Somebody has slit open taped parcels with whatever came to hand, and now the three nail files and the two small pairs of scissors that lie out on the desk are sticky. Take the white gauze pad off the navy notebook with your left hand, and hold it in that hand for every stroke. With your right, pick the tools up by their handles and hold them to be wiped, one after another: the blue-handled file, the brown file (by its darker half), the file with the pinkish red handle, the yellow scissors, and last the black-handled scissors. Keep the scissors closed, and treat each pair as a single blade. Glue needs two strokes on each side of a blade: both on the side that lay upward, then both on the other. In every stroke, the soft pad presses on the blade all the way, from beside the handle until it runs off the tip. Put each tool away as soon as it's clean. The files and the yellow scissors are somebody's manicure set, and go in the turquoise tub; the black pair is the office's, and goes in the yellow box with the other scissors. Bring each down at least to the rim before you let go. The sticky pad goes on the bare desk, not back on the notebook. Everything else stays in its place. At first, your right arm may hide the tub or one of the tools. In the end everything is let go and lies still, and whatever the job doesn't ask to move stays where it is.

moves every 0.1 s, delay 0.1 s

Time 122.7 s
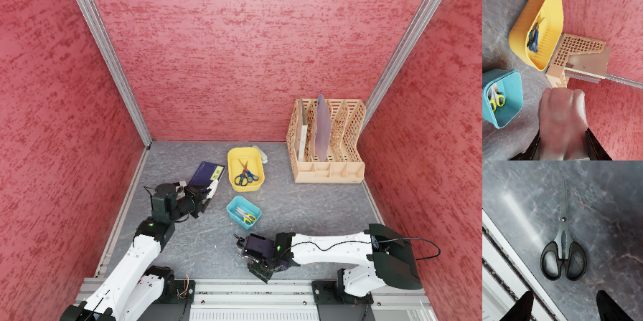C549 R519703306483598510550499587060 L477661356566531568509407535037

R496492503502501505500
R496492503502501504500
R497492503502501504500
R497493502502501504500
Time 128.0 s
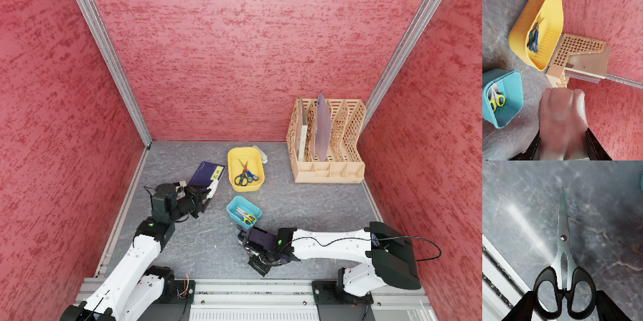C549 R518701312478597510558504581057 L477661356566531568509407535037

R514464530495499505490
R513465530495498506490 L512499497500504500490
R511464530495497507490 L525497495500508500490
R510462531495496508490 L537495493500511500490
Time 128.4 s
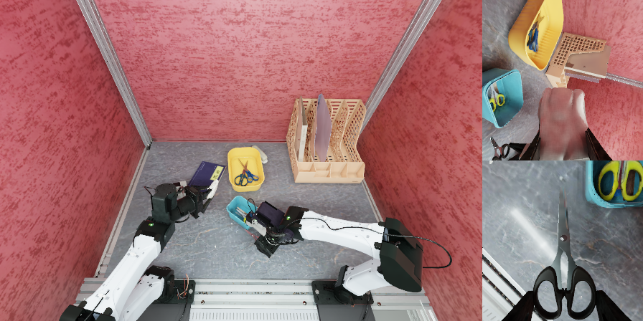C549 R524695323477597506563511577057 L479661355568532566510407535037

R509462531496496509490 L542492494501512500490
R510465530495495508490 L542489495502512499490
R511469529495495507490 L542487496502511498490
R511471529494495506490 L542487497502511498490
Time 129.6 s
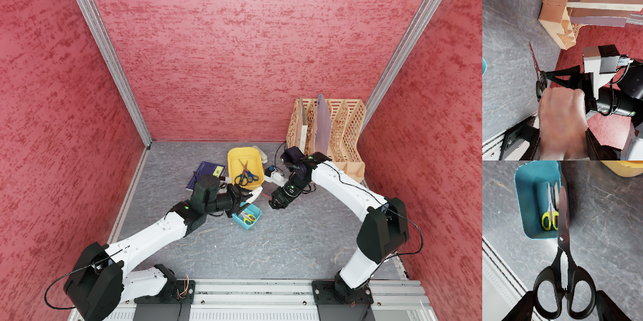C549 R536676354463593493565531569057 L515658348587534535524407529037

R500485502499497504490 L518496503501504497490
R498488496499496503490 L515496505501504497490
R497488496500496503490 L516497505501504498490
R497488497501497503490 L515498505501503498490
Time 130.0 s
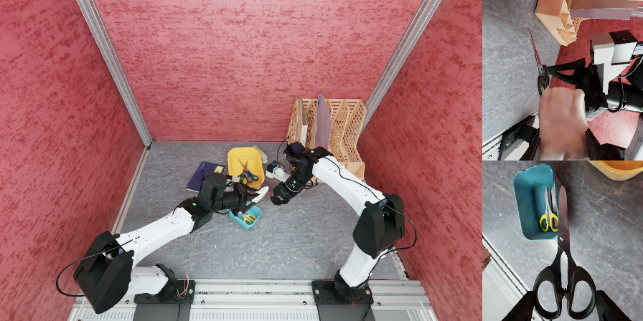C549 R537674357462592492565533568057 L520659349588533533524407528037

R496488498501497504490 L514497503501503498490
R496488499501497504490 L513498503501503498490
R496489499501497503490 L513498504501503498490
R498492499 L511498504501503498490
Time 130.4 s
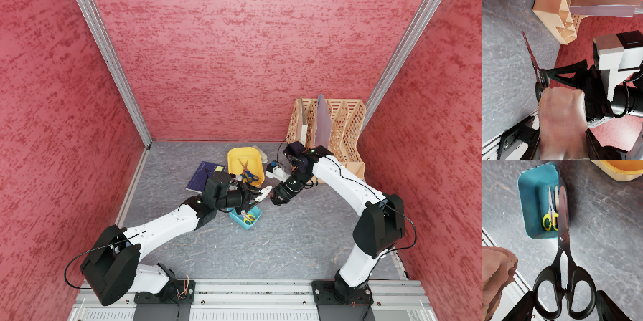C549 R537673356461591491564534569057 L523659351589533531525407528037

R500496499 L509498502501503498490
L507497500501503498490
L506496500501502498490
L506497500
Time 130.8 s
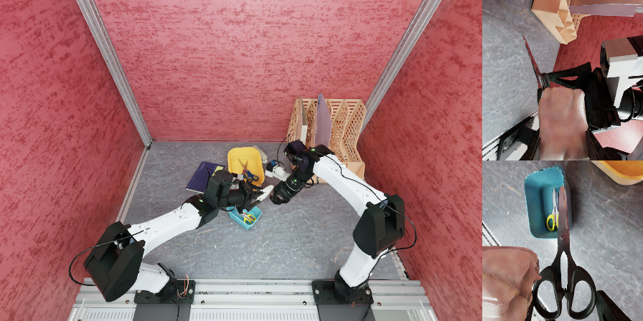C549 R536672356460591490562535570057 L524659351589533531525407528037

L505497500
L505497500
L503498500
hold
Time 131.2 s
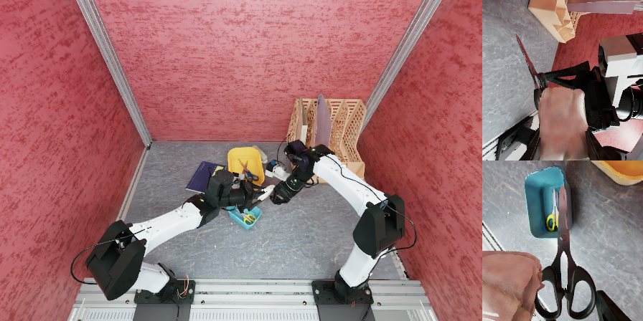C549 R536671356460591490562535570057 L525659351590532530524407527037

hold
hold
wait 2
L510507506
L520512513
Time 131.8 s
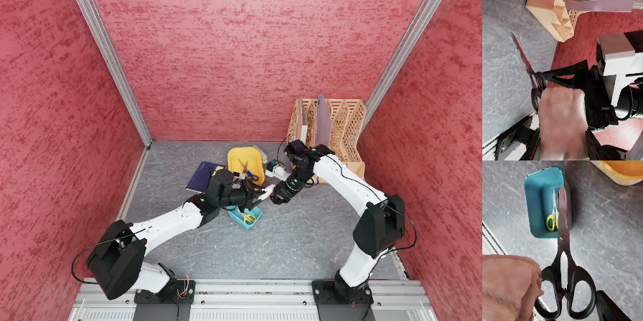C549 R536671356460591490562535570057 L526658351590531529524406526037

L517519511
L508521507
L499517501
L495518497
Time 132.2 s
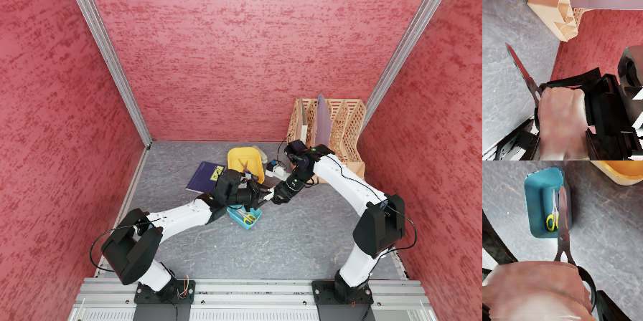C549 R537671356460591490562535570057 L531663354591531528524406526037

L489518502
L484516508
L480515512498498502490
L477515514498499503490
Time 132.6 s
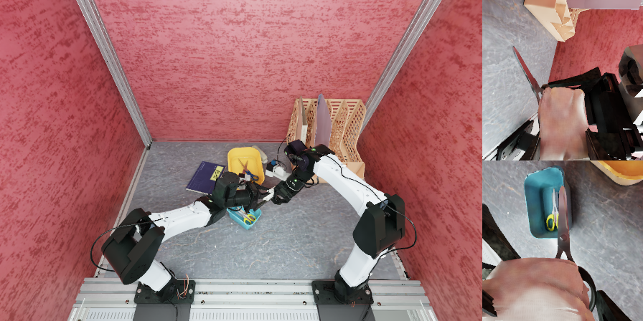C549 R537671356460591490562535570057 L529664355591528529521406525037

L477516513498500503490
L478516511498501503490
L479516510498501503490
L479515509498501503490
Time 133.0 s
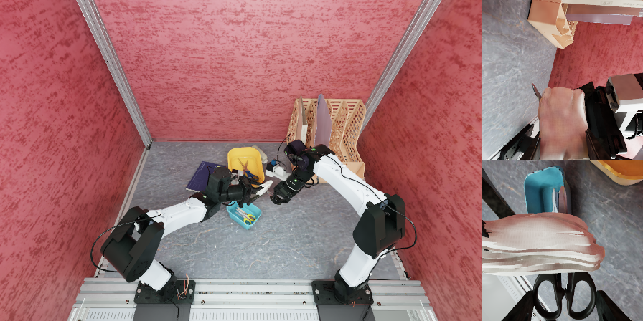C549 R537671356460591490562535570057 L523665360591528530521405525037

L479514509497502503490
L479514510497502504490
L479513510497501504490
L480512511497501504490
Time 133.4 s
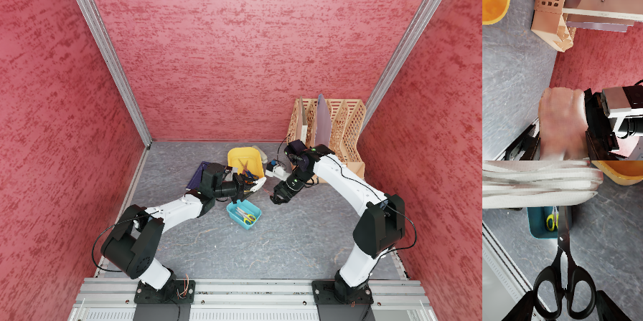C549 R537671356460591490562535570057 L518665365591528530521405524037

L487499510497501503490
L495485510497502502490
L510484496
L521493482498501502490
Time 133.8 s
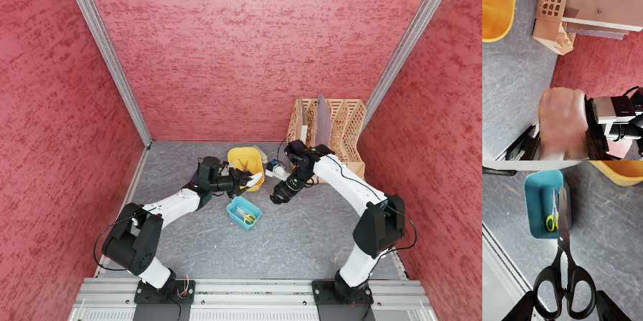C549 R536671356459591491562535570057 L515662369591528530521405525037

L526507471496500503490
L529508466496498503490
L525506470497495503490
L523501475499494502490
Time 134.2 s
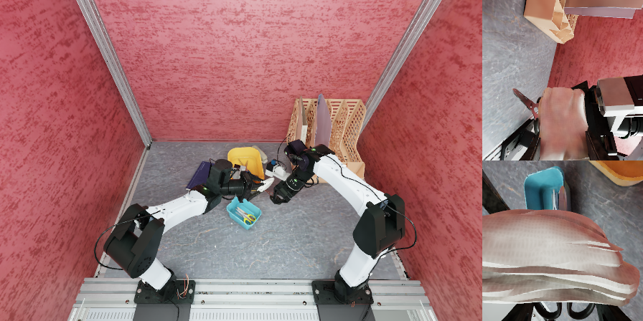C549 R536671356459591491562535570057 L528662359592531524525407525037

L511506484500493501490
L498514493500493500490
R498500501 L491518495500495500490
R498500501 L490517494500496500490
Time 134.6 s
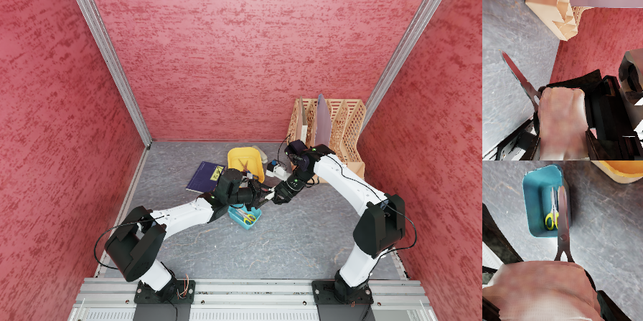C549 R537672356460591490563535570057 L532664355591531527524407526037

L486513500500497501490
L481513505498497502490
L476513509497498503490
L473514511497498503490
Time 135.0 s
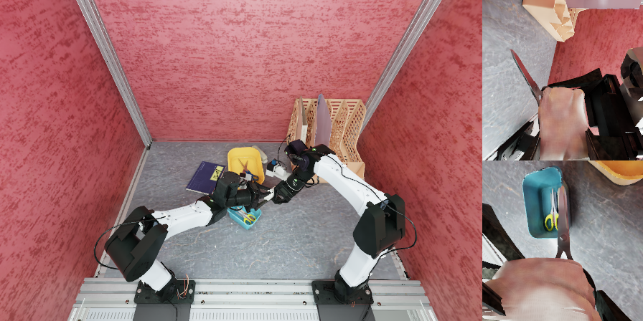C549 R537671356460591491563534570057 L530665355592528529522405524037

L474513510497499503490
R501500497 L475514508497500504490
R501500497 L476514507497501504490
R501500497 L476514508497501504490
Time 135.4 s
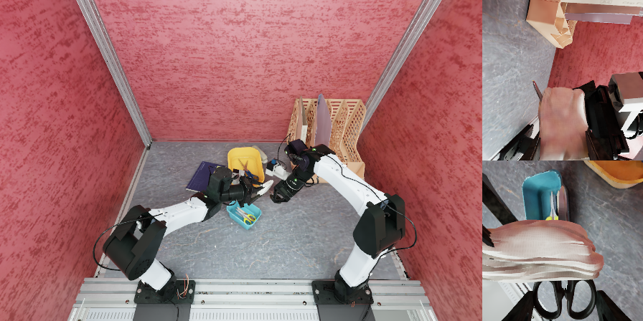C549 R537671357459591492562534570057 L524665361591527530520405524037

R501501497 L477513508497501504490
R500500497 L477513509497501504490
R500500498 L478513510497501504490
L478513511497501504490
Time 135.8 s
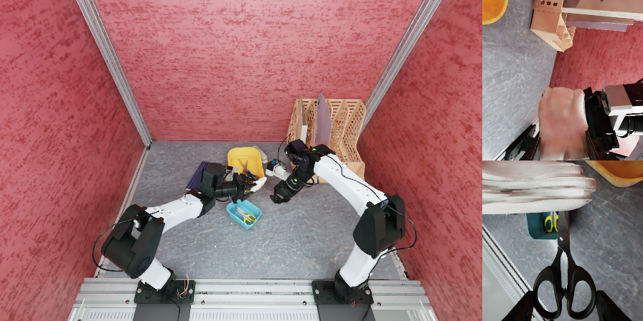C549 R537671357460591491563534570057 L518665365591527530521405524037

L480523506496501503490
L481530500497501503490
L486537491497501502490
L489542485498501502490
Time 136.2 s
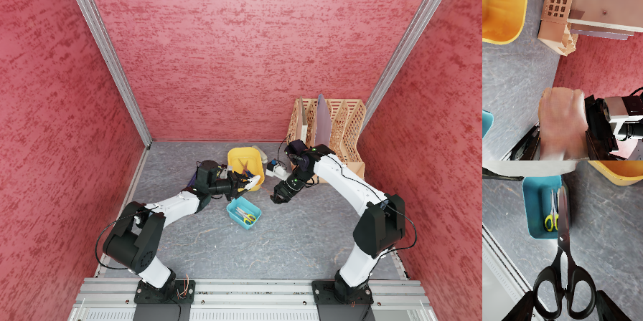C549 R537671356460591491563535570057 L512671368591530530522406526037

L505532478
L518517474
L526504473
L519501481
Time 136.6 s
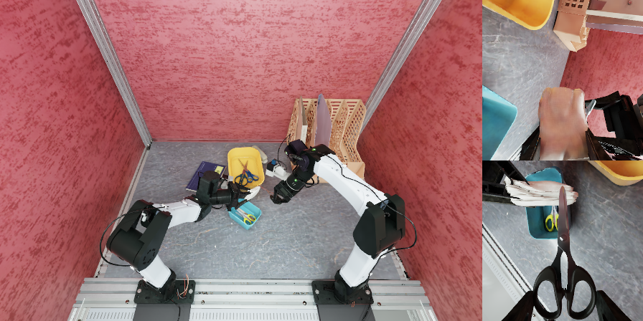C549 R537671356460591491563535570057 L517678359592531525524407526037

L511500489501495500490
L508499492500494500490
L507499491500494501490
L507500490500496501490
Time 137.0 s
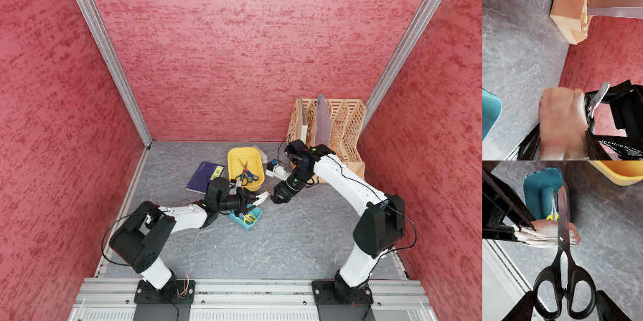C549 R537671356460591491563535570057 L523678355592531526524406526037

L503500492500496501490
L500499495500495500490
L500500495500495500490
L500499494500496500490
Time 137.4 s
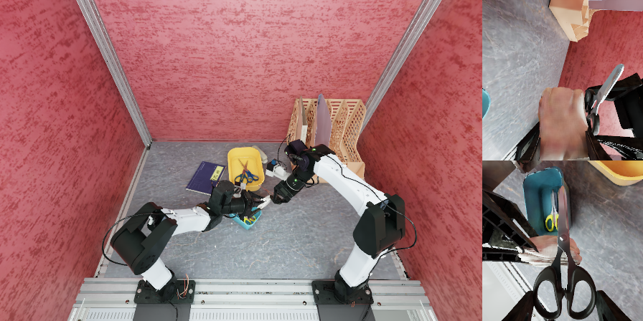C549 R537671356460591491563535570057 L526678353591531526524407526037

L500499495500496500490
L499499495500496501490
L497499497500496501490
L495499498500496501490
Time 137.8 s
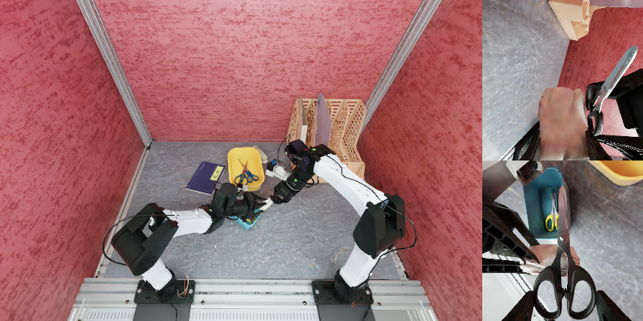C549 R537671356460591491563535570057 L528678351591531526524407526037

L493499500500496500490
L493500500500497500490
L493500499
L493501499
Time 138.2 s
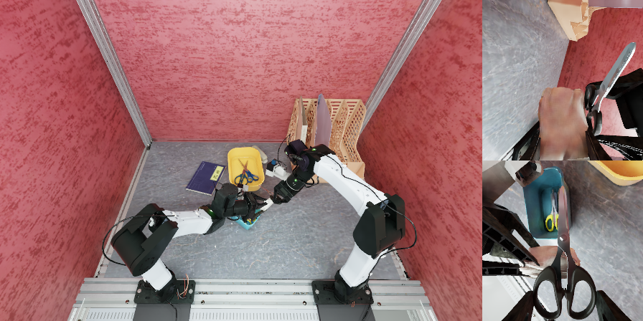C549 R537671356460591491563535570057 L529678351591531527524407526037

L494500500
L497499501
hold
hold
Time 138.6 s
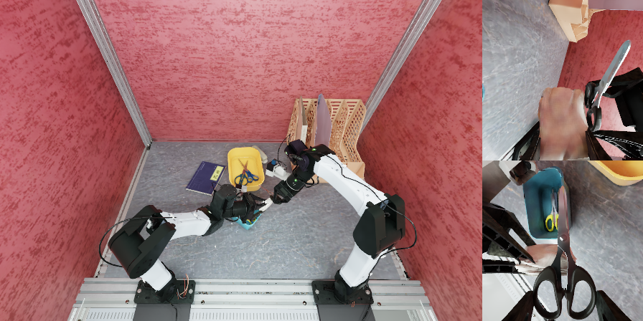C549 R537671356460591491563535570057 L527678350591531529524406526037

hold
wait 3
L501492502
L503484504
L504480505
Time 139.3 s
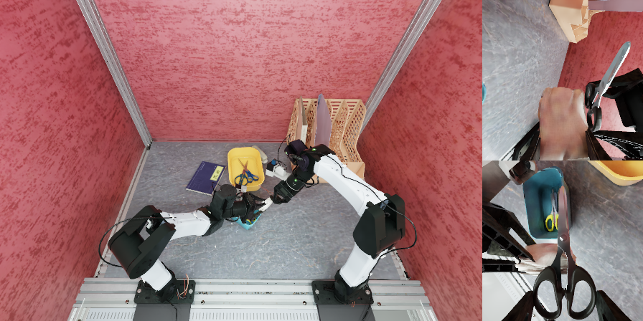C549 R537671356460591491563535570057 L527677350591531529524407527037

L506477507
L499485510
L493488513
L488488517
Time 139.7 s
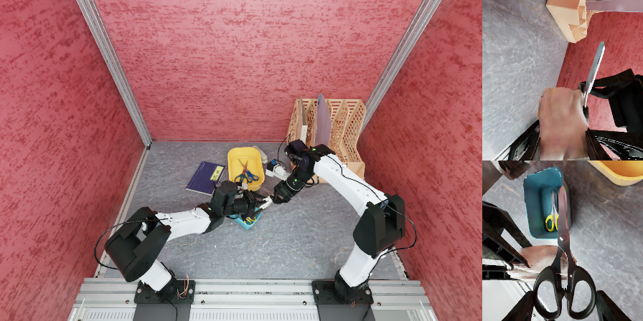C549 R537671356460591491563535570057 L527675352590533529525407528037

L487488518
L487489515503503499490
L488489515503503499490
L487489515503503499490
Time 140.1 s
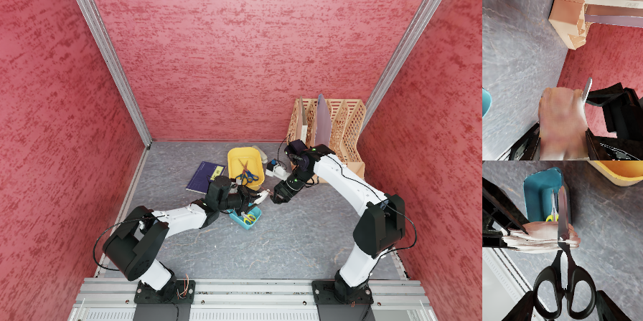C549 R537671356459591491562535570057 L522674357589533530524408530037

L488489515504504499490
L488490515503504499490
L488491515504504499490
L488492516503504499490
